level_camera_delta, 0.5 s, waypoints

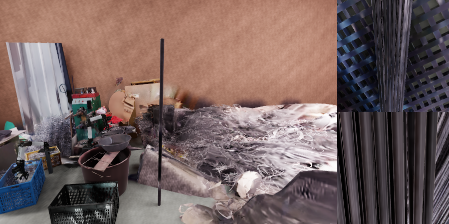R -1011 971 2655, 14 99 3, 77 -9 -63, 38. L -1952 1435 2001, -3 100 0, -100 -3 1, 77. Camera 1608, 0 24 97, 100 0 0

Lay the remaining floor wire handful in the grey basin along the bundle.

R585519482509530498462 L501565504500500497499
